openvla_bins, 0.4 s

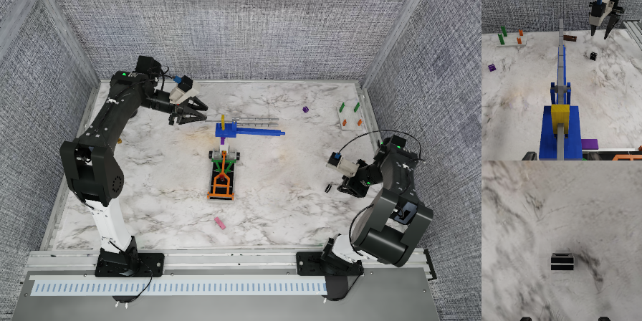R 332 76 921, -32 28 90, 52 -75 41, 41. L -109 -139 828, 93 21 31, -4 88 -48, 32. Camera 923, 2 -48 -87

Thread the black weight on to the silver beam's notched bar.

122 137 150 138 114 137 115 128 128 128 128 128 128 90
